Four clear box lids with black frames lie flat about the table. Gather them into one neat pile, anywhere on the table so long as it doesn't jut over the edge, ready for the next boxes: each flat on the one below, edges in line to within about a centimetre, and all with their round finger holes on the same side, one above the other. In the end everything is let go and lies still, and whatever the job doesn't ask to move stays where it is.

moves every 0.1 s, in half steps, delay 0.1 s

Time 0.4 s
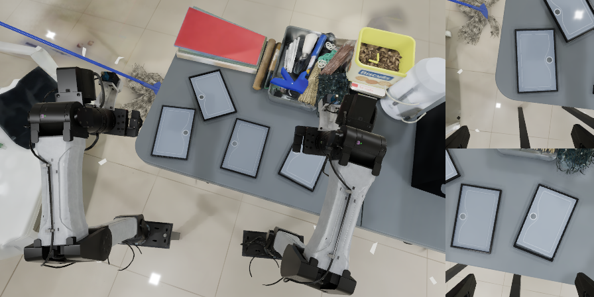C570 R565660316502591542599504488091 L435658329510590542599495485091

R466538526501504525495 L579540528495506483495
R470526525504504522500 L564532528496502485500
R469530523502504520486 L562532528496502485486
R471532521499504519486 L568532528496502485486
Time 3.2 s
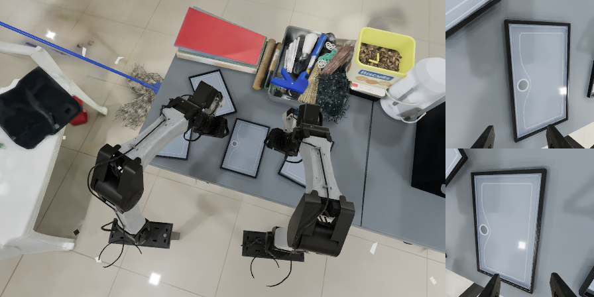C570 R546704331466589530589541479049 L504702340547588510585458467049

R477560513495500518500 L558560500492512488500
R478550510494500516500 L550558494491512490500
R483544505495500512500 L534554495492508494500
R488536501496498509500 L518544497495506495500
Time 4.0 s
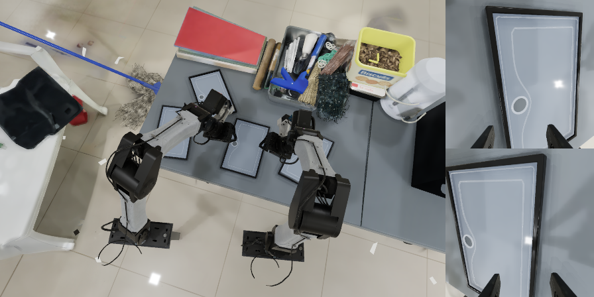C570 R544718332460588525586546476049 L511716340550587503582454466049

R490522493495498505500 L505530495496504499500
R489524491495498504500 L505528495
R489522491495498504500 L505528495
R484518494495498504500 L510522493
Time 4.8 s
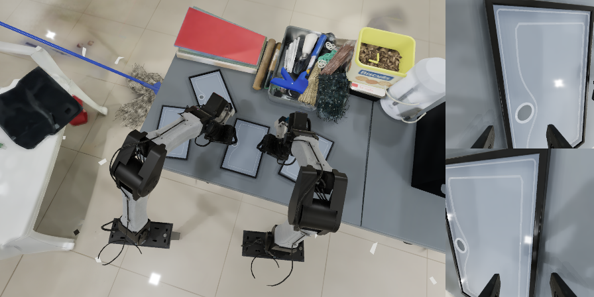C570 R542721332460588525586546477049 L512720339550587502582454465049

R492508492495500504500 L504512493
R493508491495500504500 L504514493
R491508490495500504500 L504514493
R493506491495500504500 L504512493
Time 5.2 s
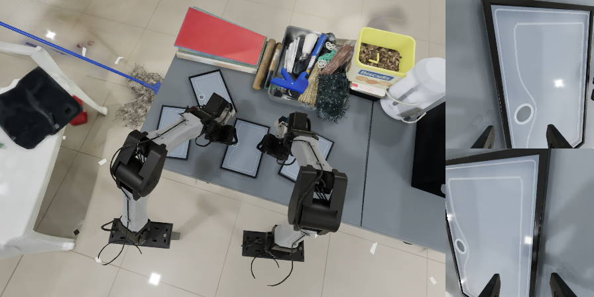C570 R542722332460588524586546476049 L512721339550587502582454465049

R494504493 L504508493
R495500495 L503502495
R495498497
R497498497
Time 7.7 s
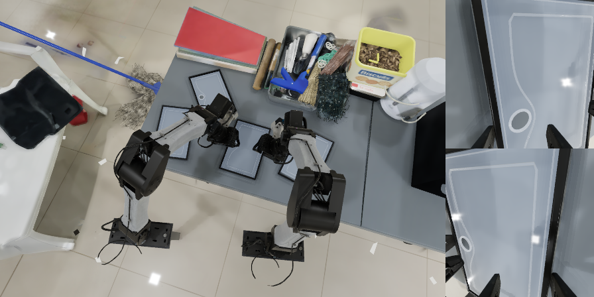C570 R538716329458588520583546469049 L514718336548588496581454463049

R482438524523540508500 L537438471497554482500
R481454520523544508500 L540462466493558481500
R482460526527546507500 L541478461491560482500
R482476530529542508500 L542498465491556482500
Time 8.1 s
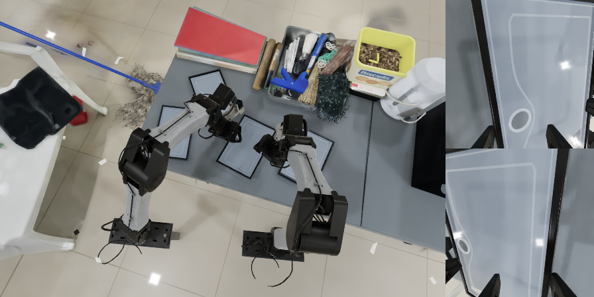C570 R537713326465589530575546452049 L516714338547588488571455446049

R479488535533538507500 L546510470493552481500
R480500541531522508500 L543518475493536481500
R481504545529508506500 L539522476493522483500
R488498551528500504500 L535514478493512483500
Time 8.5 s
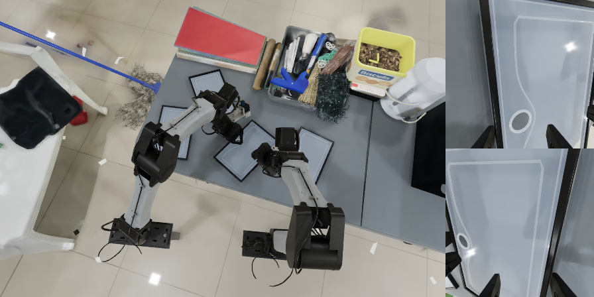C570 R536719322469588535567546442049 L517720339545587481561455435049

R489502551526496503500 L532512481494508485500
R492504538519496503500 L523514477491506490500
R494502529516496499500 L514514475490506493500
R495500526515498500500 L511510474490506494500
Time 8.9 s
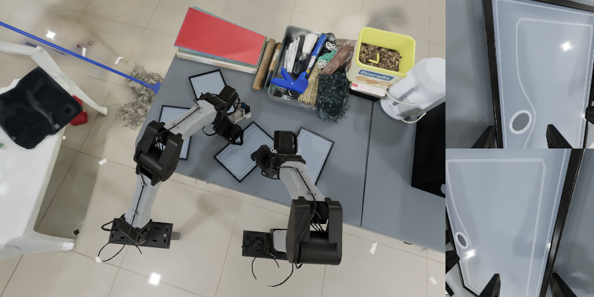C570 R536723322469588535567546441048 L518723340546587482561455435049

R499502519512498499500 L507512479491504496500
R504506513510500497500 L501512483491504498500
R503506512510500497500 L499512484491504498500
R507506510507500496500 L499510488493504498500
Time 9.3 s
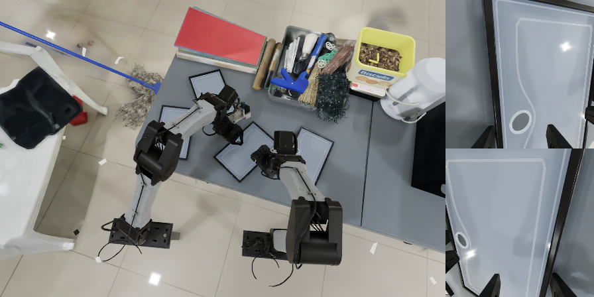C570 R536723322469588535566547442048 L518723340546587482561454435049

R510504507507500496500 L496508493496502499500
R512504507507500496500 L493506498
R516504504507500494500 L490502503
R517504501507500494500 L490500507498502499500
R515504502505500495500 L493500504
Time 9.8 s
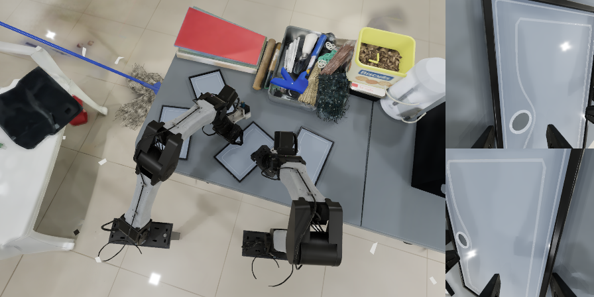C570 R536723322469588536566547442048 L518723340546587481560454434049

R515504502504500493500 L493500504
R515504502504500493500 L493500504
R515504502504500493500 L495500504
R515504502504500493500 L494500502
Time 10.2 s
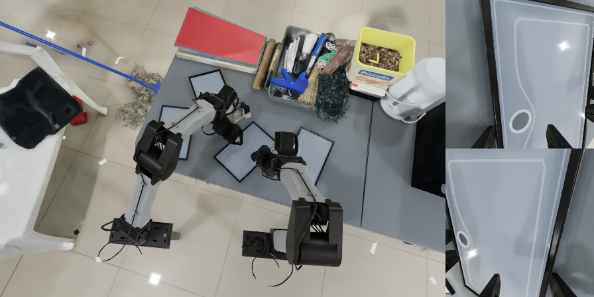C570 R536723322468588536566548442048 L518723340547586480559453434049

R515504502504500493500 L494500502
R513504503504500493500 L495502504
R513504503502500493500 L497500503
R513504503502502493500
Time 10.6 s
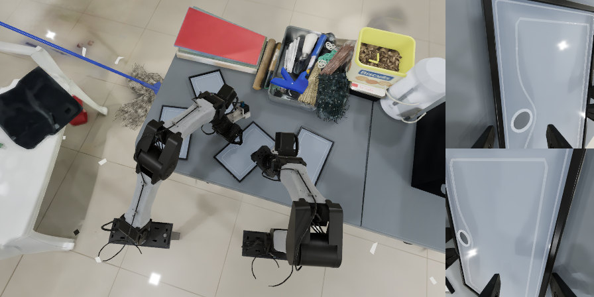C570 R536723322468587537567549444048 L517723340547586480558452434049

R511504503500502494500
R511504501500502494500
R511504501500502494500
R511504501500502494500
R511504501500504494500
R511504501498504494500
R511504501498504494500
R511504501498504494500
R511504501498504494500
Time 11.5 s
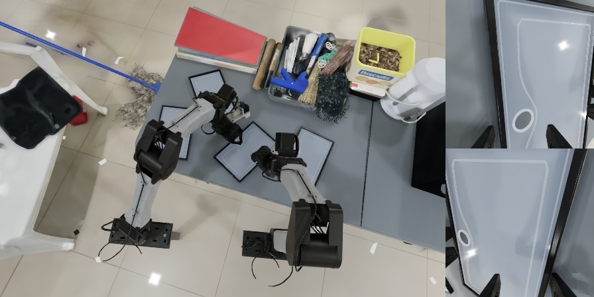C570 R536722322468587538567549445048 L517723340547586480559453434049

R509504502498504494500
R516504498498504494500 L494498502
R521504494498504492500 L491498505
R522480475492500494500 L484466502497498503500
R517456456487494497500 L479436498492496502500
R514432454486486502500 L507410502498492494500
R510408470494476508500 L534396503504490486500
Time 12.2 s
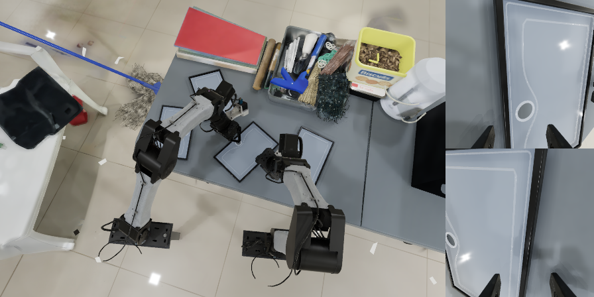C570 R542721317474591533569541441048 L515718343546587481561453436049

R527408492501474510500 L563406497507488481500
R538422495504476513500 L583412491509488479500
R544434494504476513500 L598418487510490478500
R519452495504478515500 L579430492509492481500
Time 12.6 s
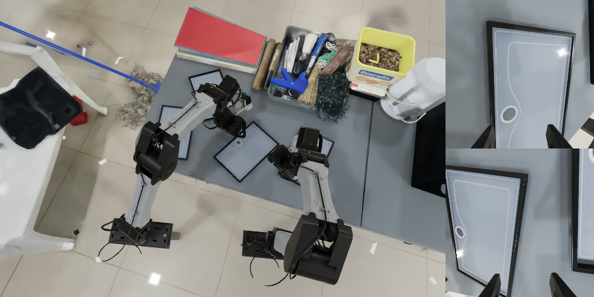C570 R553710317474591532573540445048 L523712342549586484563452439049

R520462498504480515500 L576436497511492480500
R530466502506482515500 L574448498511490480500
R548462509508484514500 L584452497511490480500
R539462512510486512500 L574456498512492482500
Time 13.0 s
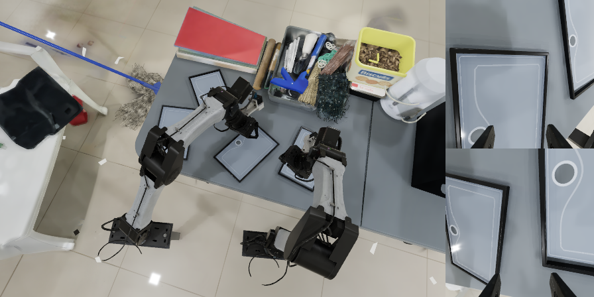C570 R563709316472591530575540447048 L533709341554584489563451440049

R537466512510486512500 L581458494511494480500
R540470508508486514500 L586468494509494481500
R553472510508486514500 L593472497509492481500
R539472512510490514500 L579476499508494483500
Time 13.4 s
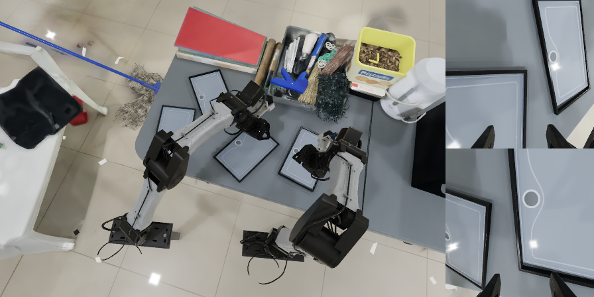C570 R577708316472591529576540449048 L545705339559580494561450439049

R534476511510488514500 L580486496508494483500
R539478512510486514500 L582490496508492483500
R554482514510486514500 L595490496509492479500
R541482513510490512500 L582488496509494481500
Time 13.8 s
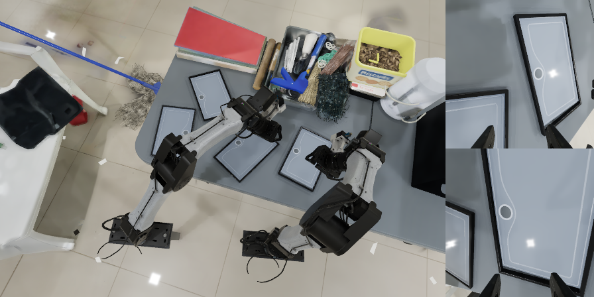C570 R587709316471591528578540452048 L554706337562578497561449440049

R535490513512488511500 L579498492507494481500
R538498516512488511500 L577510493507494481500
R549506519512488511500 L579518494509494481500
R542504517512492511500 L571516492507496481500
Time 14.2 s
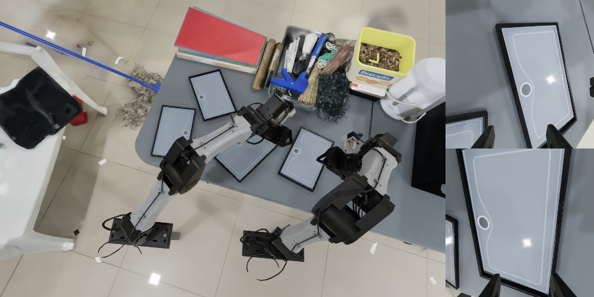C570 R598713315469591527580540455048 L565712335566575500560447440049

R519510517512492511500 L554516491506500484500
R502510520512494511500 L535514492504502486500
R498514521511496509500 L523518493505502488500
R498510523511498509500 L516522491502502491500
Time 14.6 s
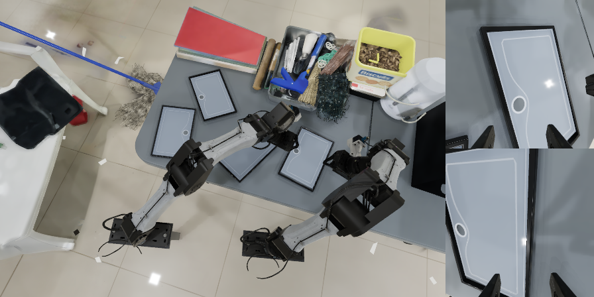C570 R602718315468591526581541457048 L569714334568573501558446439049

R490508524511498509500 L514522490500502494500
R485506521510500512500 L516516491502504493500
R480506518510502512500 L516516489502504493500
R478508517508502514500 L515518487501504496500
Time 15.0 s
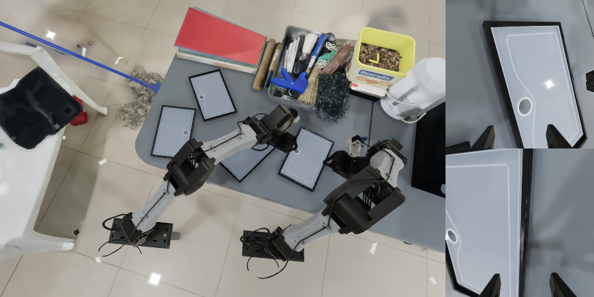C570 R602720315469591527581540458048 L569718334568573501558446439049

R478506517508502514500 L513520486
R475502522508502514500 L518516484501504496500
R471498523508502514500 L522512483500504494500
R471494523508502514500 L521506486500504494500
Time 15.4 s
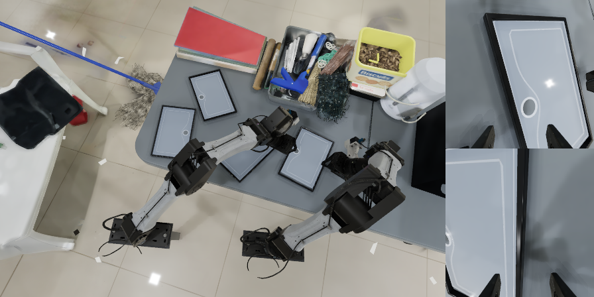C570 R602723315469591527581540458048 L569721333568574500558446439049

R475492522508504514500 L520502488500502494500
R475490522508504514500 L516498491502502493500
R475488522508502514500 L517494493502502493500
R475488522508502514500 L517494493502502493500
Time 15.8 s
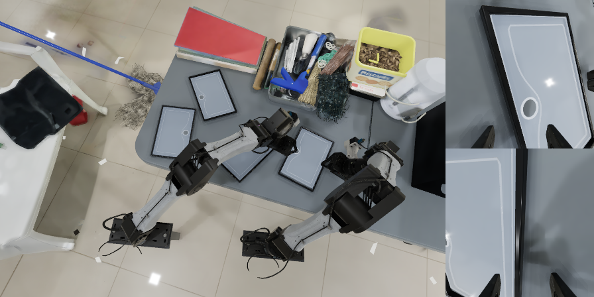C570 R602723315469591527581540458048 L569722332568574500558446439049

R475488522508502514500 L514494492502502493500
R476490519506502515500 L512496492501502496500
R481490514505502511500 L509498493
R488492508505502509500 L503500497
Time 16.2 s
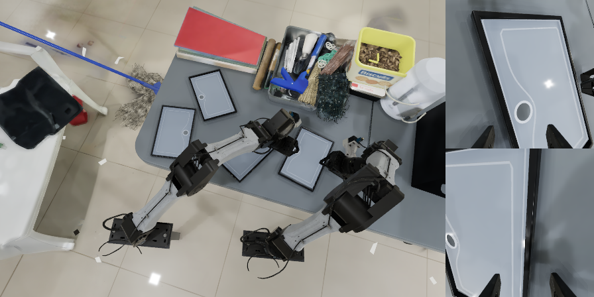C570 R600723317465589529580544458048 L571721331569572500557446438049

R495492505
R499494502
R501496502
R504496501
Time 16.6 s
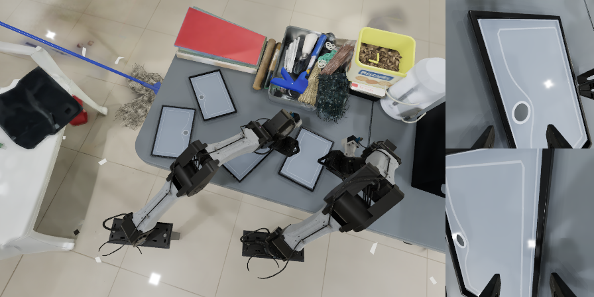C570 R598722318463588530578547458048 L571721331569572500557446438049

R504498501
R504498501
R504498501
R504498501
R504498501
hold
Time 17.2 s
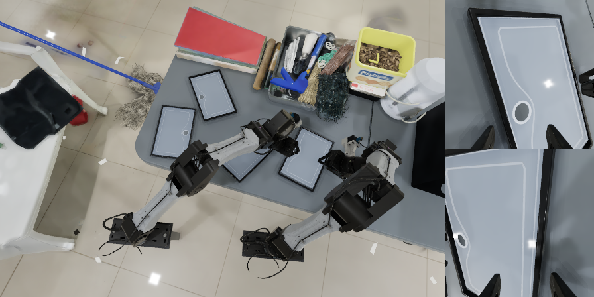C570 R599722318463588531578547458048 L571721331569572500557445438049

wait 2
R500508500 L499508498
R498518501498500499500 L499520496499500502500
R494518502 L502522493
R489520505 L506524492
R482520503496498501500 L506526484497500503500
R477522498495498504500 L508532477495502505500
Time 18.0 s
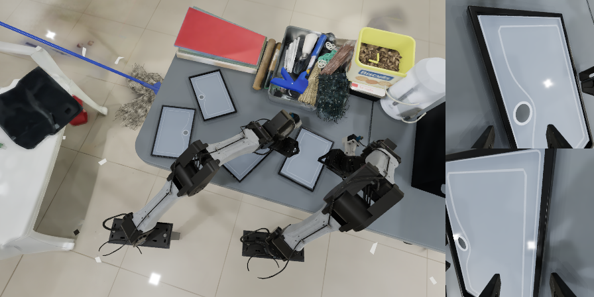C570 R598722319464588531578547459048 L572722331570572499556445438049

R476520496495500505500 L509530473495504505500
R474518497496500507500 L512526468495506504500
R477510500498500509500 L515510471498506499500
R478504502500500508500 L521494473498508494500
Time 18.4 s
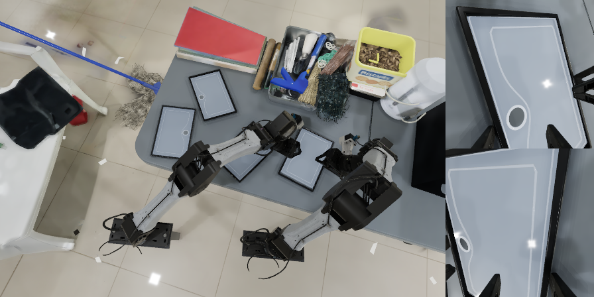C570 R597723320463588530578547459048 L574722330570571499555444438049

R473486499501500510500 L518474474498508494500
R466466497500500515500 L518454468498508494500
R462444498501500516500 L519432464498512492500
R459424503501502516500 L522410460499514490500
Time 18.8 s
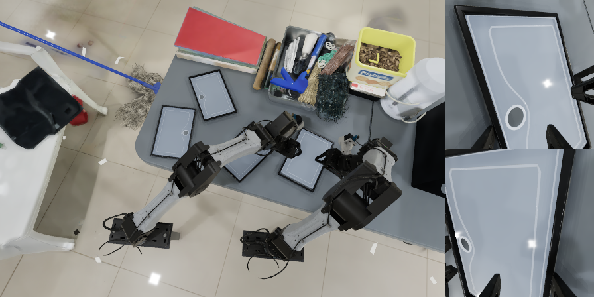C570 R596722319461588529577548458048 L573721329569572498556445439049

R453416511504506513500 L510398462501518487500
R447416517507510510500 L497392461503522487500
R422424524510514507500 L469392465504528486500
R404436529510516507500 L450386470506530484500
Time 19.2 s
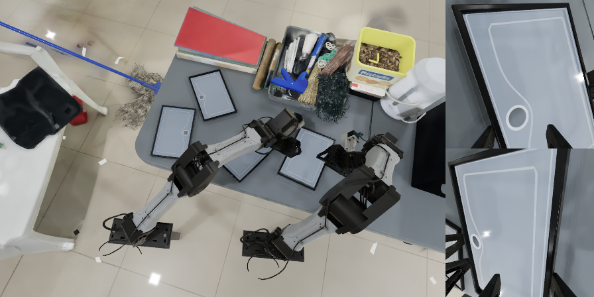C570 R594712320463588530576547455048 L570717329567574496556446438049

R405454525510514507500 L454394471505528482500
R406468527511514509500 L453406472505528482500
R407478524510516507500 L450420469505530482500
R413484523508516508500 L452430464503530482500
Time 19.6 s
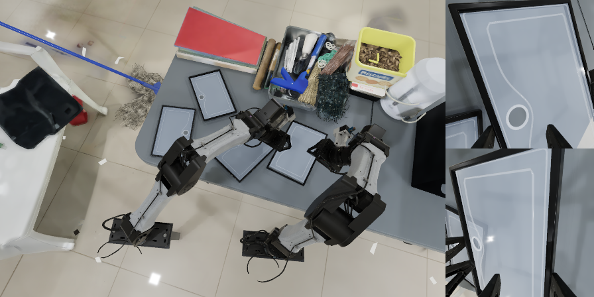C570 R581707322466588533573547451048 L558711332566575494554447434049

R412480527512514505500 L448434465503530482500
R413480529514516504500 L447434465503530482500
R420484527513514503500 L454438461501530483500
R418484532515516502500 L450440462501530483500
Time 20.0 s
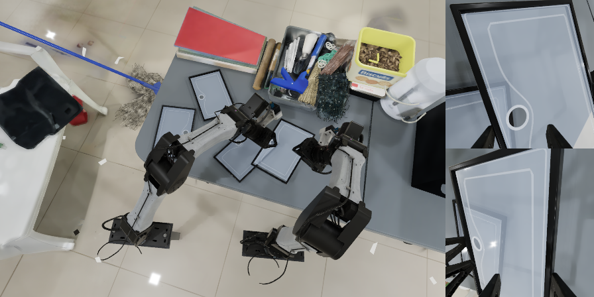C570 R567706323467588535570547446048 L545711335565575491551448432049

R417486536517518501500 L446444463501530483500
R424486534518516503500 L453448457499528484500
R424486540519516503500 L452452462501528483500
R424486547523516502500 L452458464501528483500
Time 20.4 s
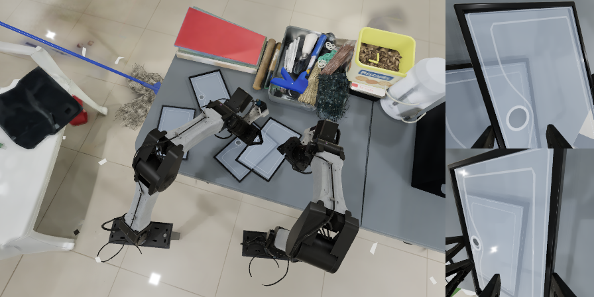C570 R553707324470588537567547442048 L532711337564576489548449428049

R426488548525514501500 L456462463501526483500
R428498545526510503500 L459478466499524484500
R432508546526510503500 L467490470499522482500
R434514546524506504500 L473498470499520482500
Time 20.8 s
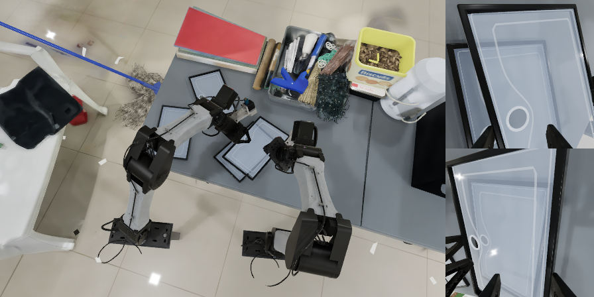C570 R543711325471588538565547440048 L523714339563577488546451426049

R449514541524500504500 L489498470498516484500
R468512540524496504500 L506500469498512484500
R485518535521496502500 L519500465496512487500
R490522532521496500500 L519508465494510487500
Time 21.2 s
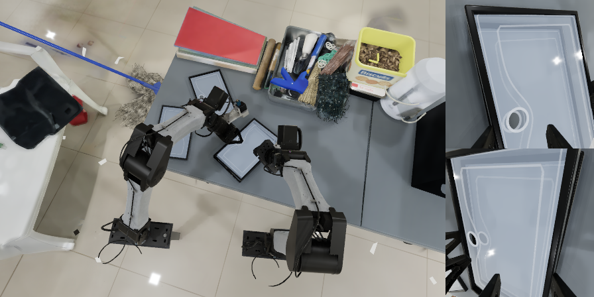C570 R537717325470588538565547440048 L519719341564576489546451426049

R493522521515496500500 L511512466493508491500
R496518514510498499500 L505518465491508496500
R495510512510498499500 L505516465489508497500
R499508504508498498500 L499514473492506500500
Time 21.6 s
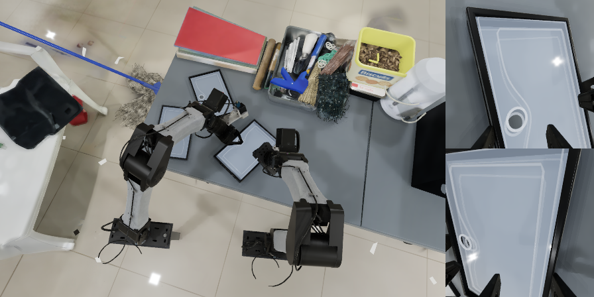C570 R537720324471588537565547440048 L519720341565576490545451425049

R504512499505500496500 L494514479492504502500
R504510499 L494514479492504502500
R505508496 L493510483494504502500
R510506497503500495500 L490506488496502501500
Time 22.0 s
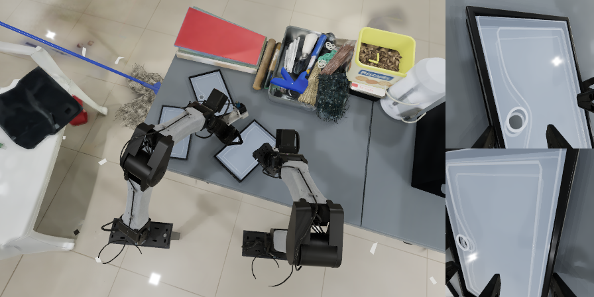C570 R537721324471588537565547440048 L519720340565576489545451425049

R512504497505500495500 L488504493
R513502494505500495500 L487502497498502501500
R515500494505500495500 L489498499
R514500492505500495500 L490498501500502500500
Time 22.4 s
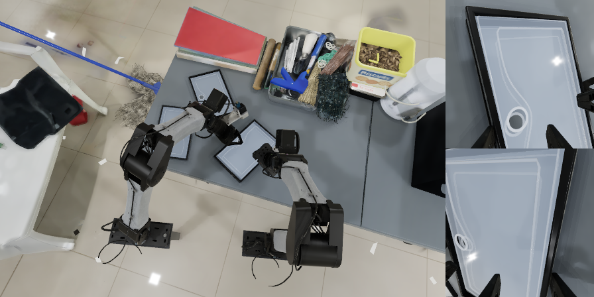C570 R538721323471588537565546440048 L518720341565576489544451425049

R513500494505500495500 L492496500
R509500495505498495500 L493496496
R507498496505498495500 L495496495
R507498496505500495500 L495496495
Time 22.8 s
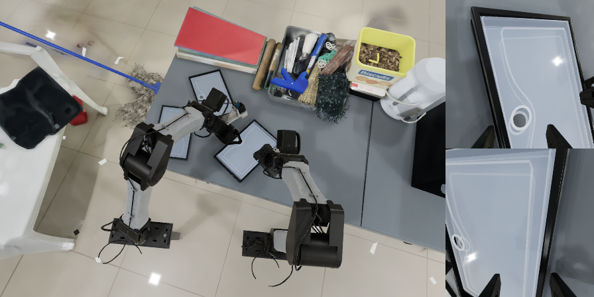C570 R538721323471589536565546440048 L518720341565576490545452425049

R508498498505500495500 L495496495
R508498500505500495500 L495498495
R507500502505500496500 L496496495
R507500504 L498496494
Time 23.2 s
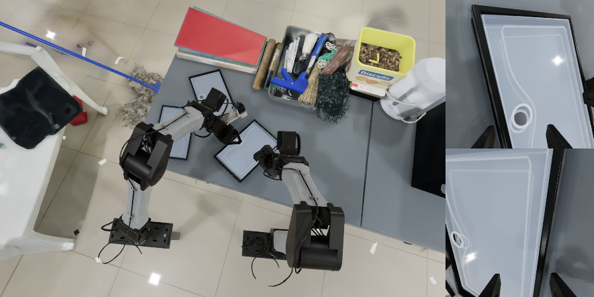C570 R538721322472589537566546440048 L517720341564576489544452424049

R504500505 L499496496
R502498506 L499496498
R499498504 L499496498
hold
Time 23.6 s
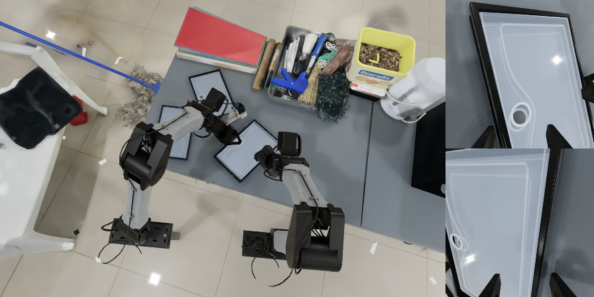C570 R539721323472588538566546441048 L517720341564576488544451425049

hold
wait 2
R503498495 L496494501
R506496492 L493492504
R505470480496498499500 L482466503496498501500
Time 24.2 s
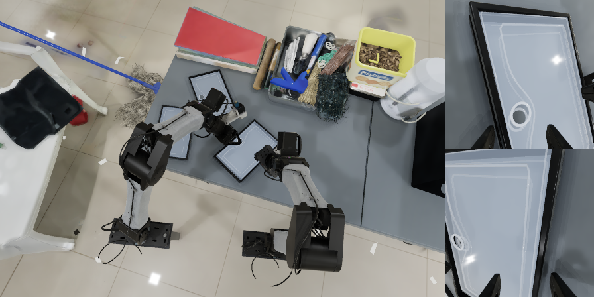C570 R539721323473588539566547441048 L517720341564576488544451425049

R505450465490494501500 L476438503493496504500
R494434479494492500500 L466416503491490507500
R486422502499490498500 L462404507493484506500
R461436524506486498500 L442420502492482508500
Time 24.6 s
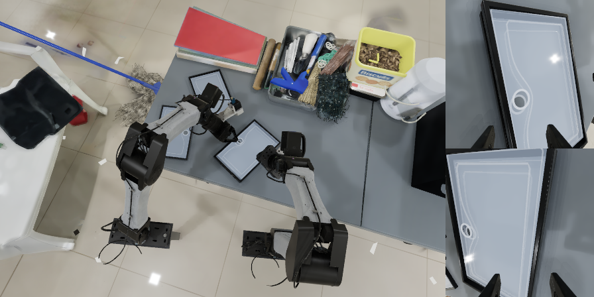C570 R540712321473588539568546443048 L512712342563577487548449429049

R443450535508484498500 L427444500491480511500
R433460544510484497500 L417464501489480513500
R431466549510486499500 L409476503489480513500
R429474551510486499500 L407484503491482513500
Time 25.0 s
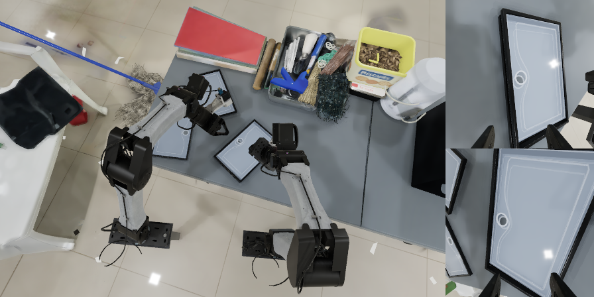C570 R528704326469586541575549456048 L499703344562578491557447437049

R427478552510486499500 L407488501491482513500
R422482553511486501500 L405494502492484515500
R420482554513486501500 L405496502492484515500
R419486552513486501500 L409498503494486514500
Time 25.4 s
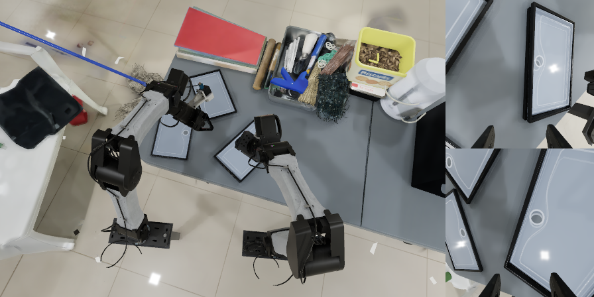C570 R517703331465584541579550465048 L487701346561579494564447445049

R419488552513486501500 L409502503492486515500
R418490554513486501500 L409506503491486513500
R416490555512484499500 L407508503491486513500
R413492554513482501500 L406508506492484515500
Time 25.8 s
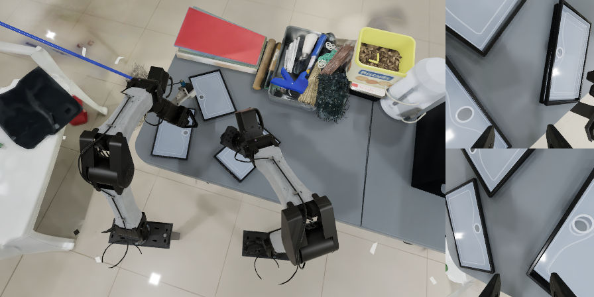C570 R504703336462583541583550476048 L472702348558581497571447454049

R411496552513482501500 L409510507492484515500
R410500550515480500500 L409512509490484515500
R436500539512486499500 L437510505493490512500
R434502539512484499500 L439520511493488512500
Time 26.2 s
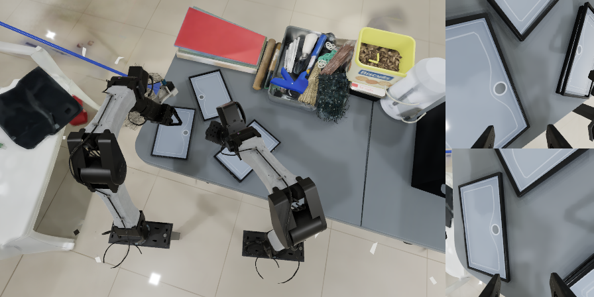C570 R491704341457581540585551487048 L458701350555583501577449463049

R431504542513482501500 L433534513489484513500
R412508550515478502500 L420542518489480513500
R429510537513482501500 L433540515489484512500
R433522534511482501500 L435550514489482512500
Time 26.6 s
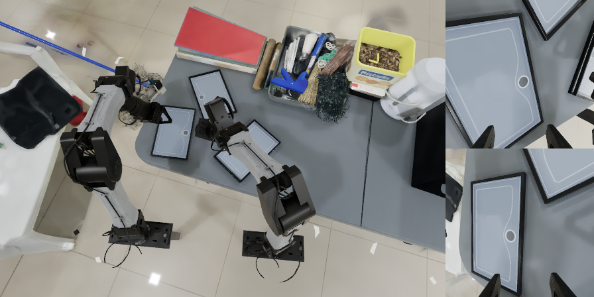C570 R482706345454580540586551497048 L448704352553585503582450472049

R433530534513480503500 L440558517489482512500
R426538540513478503500 L438564517489480512500
R440532530511482501500 L450558514491482511500
R462532519505488503500 L467552507492486508500
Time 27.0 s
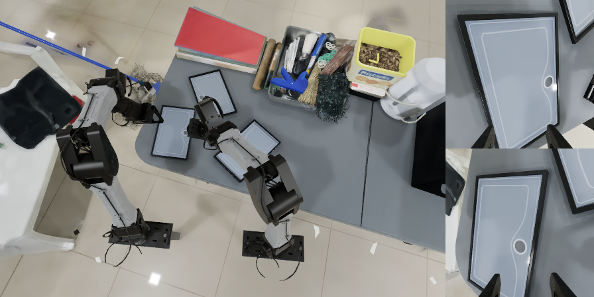C570 R474713349452579538587549506048 L439710355550586506586452481049

R479526512503494503500 L487548499491492507500
R486530510501496502500 L496548495491496505500
R489534505 L498544494490498503500
R490542501 L500544494490498503500
